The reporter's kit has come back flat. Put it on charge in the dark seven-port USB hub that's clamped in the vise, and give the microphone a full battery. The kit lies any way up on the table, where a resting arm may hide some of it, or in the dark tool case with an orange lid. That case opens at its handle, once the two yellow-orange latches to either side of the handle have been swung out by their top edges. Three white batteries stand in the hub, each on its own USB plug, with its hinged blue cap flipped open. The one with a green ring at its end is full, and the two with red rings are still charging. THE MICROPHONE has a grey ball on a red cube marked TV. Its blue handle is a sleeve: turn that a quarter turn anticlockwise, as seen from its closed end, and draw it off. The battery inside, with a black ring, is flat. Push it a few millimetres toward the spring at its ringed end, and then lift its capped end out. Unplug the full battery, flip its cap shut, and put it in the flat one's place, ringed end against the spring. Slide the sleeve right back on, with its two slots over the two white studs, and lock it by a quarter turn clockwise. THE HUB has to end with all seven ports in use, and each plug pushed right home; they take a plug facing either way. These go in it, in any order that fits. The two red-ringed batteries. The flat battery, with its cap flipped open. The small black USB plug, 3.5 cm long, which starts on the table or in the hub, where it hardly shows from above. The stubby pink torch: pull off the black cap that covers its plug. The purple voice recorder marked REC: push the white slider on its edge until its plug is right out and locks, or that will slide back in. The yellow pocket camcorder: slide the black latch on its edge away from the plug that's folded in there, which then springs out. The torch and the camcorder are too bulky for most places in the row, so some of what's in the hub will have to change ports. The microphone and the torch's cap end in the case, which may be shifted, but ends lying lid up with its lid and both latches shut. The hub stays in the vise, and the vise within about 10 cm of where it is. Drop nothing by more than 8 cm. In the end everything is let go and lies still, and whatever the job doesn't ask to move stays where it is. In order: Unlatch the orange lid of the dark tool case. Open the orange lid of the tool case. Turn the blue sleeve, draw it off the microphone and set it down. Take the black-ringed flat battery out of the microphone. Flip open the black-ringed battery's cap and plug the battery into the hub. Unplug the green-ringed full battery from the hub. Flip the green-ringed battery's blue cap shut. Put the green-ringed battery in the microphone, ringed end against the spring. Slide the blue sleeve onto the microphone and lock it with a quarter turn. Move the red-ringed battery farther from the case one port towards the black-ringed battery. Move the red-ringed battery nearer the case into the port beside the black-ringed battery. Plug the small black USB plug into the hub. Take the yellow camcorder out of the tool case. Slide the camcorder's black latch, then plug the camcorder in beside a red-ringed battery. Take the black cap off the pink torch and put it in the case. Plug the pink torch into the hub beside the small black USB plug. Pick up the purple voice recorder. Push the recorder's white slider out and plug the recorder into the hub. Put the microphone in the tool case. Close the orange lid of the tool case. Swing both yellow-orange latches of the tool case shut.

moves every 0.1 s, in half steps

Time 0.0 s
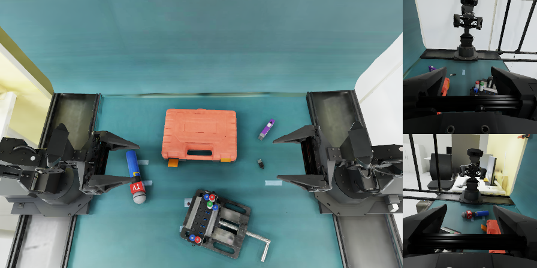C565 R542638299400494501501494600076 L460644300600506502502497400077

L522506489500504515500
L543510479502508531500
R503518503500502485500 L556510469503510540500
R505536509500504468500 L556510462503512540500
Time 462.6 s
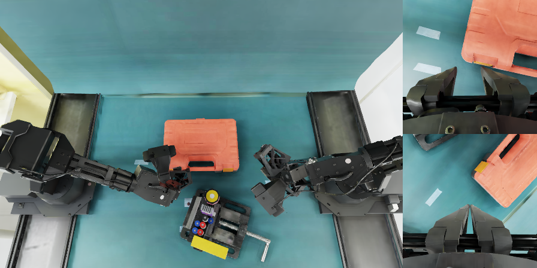C565 R543679305468589531436455563000 L467709312484588545597505524041

L503476482
L504476484
L503476486
L501478487
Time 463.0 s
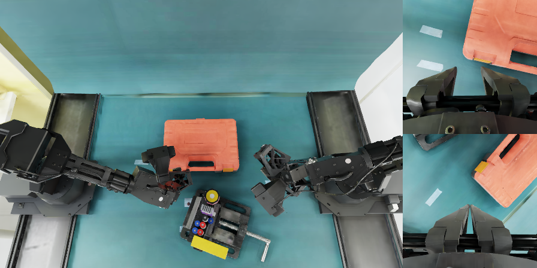C565 R543679305468589531436455563000 L467706311484588546597504525041

L502478486
L501480487
L503484488
L501490492
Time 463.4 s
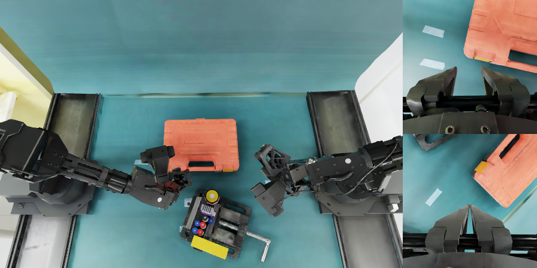C565 R543679305468589531436455563000 L467704310484588546597504525041

L501494492
L501494492
L503496493
L501496492
L500496494
L501498496
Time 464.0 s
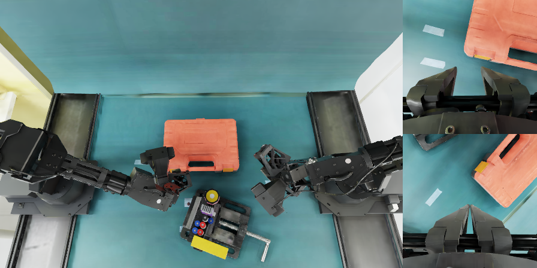C565 R543679305468589531436455563000 L467703309485588546597504524041

hold
hold
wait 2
R500502500500500500540 L491474501500500500518
R500500500500500500540 L480450501500500500518
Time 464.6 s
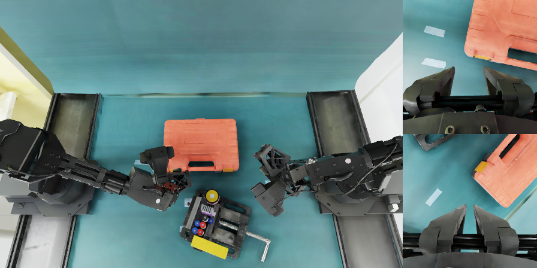C565 R543679305468589531436455563020 L467700309485588546597504523053

R500500500502500501540 L461440500500500500510
R500502500500500500529 L454446497
R500500500500500500516 L450460497
R500500500500500500506 L463478500
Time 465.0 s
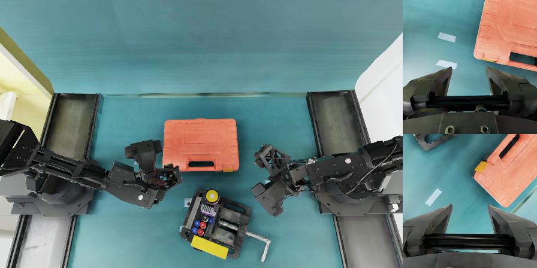C565 R543679305468589531436455563058 L461690308487588545597502523059

L467490502
L468496500
L466496499
L470498499
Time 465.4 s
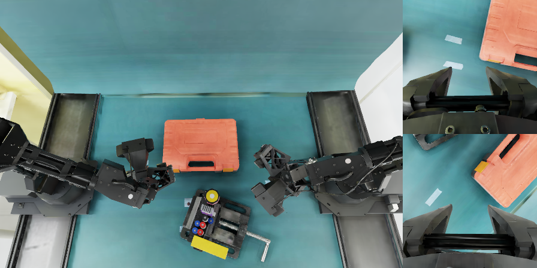C565 R543679305468589531436455563058 L457687308487588545597503523059

L474500500
L476500501
L476502501
L476502501
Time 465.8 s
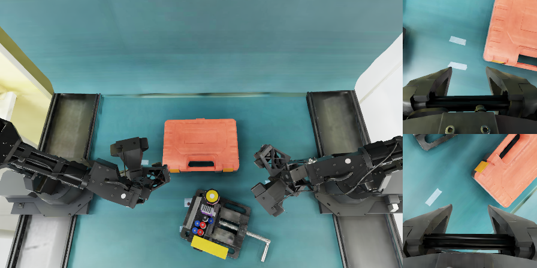C565 R543679305468589531436455563058 L454686308487588545597503523059

L478504500
L485506500
L489508500
L490510503
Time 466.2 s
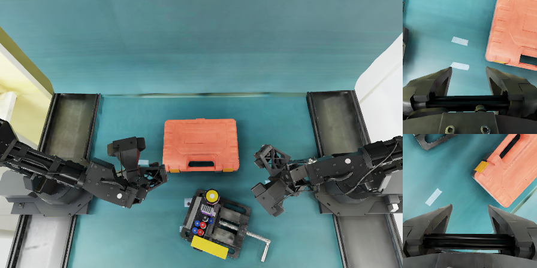C565 R543679305468589531436455563058 L452685308487588545597503522059

L493510501
L493510501
L493508501
L496506500
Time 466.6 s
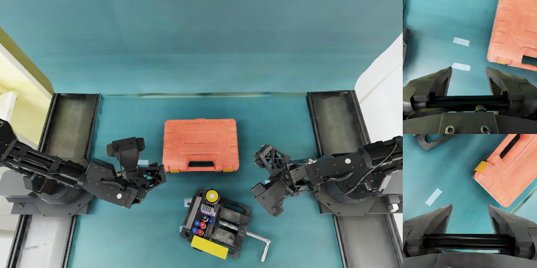C565 R543679305468589531436455563058 L451686308486588545597504523059

L497506501
L500504500
hold
hold
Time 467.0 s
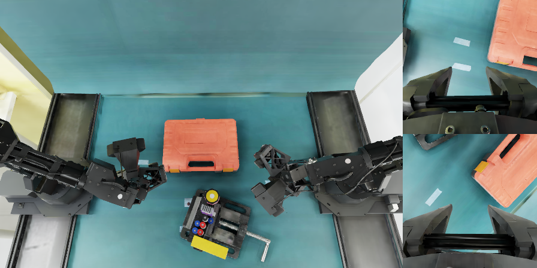C565 R543679305468589531436455563058 L451686308486588546597504523059

hold
hold
hold
hold
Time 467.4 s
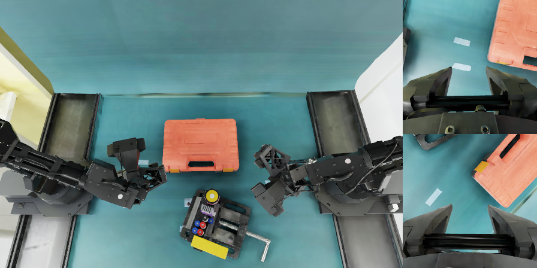C565 R543679305468589531436455563059 L451686308485588546597504523059

hold
hold
hold
hold
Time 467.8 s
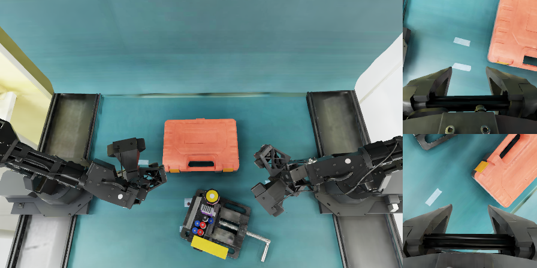C565 R543679305468589531436455563059 L451686308485588546597504523059

hold
hold
hold
hold
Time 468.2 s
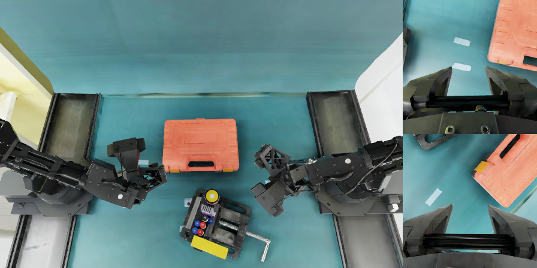C565 R543679305468589531436455563059 L451686308485588546597504523059

done
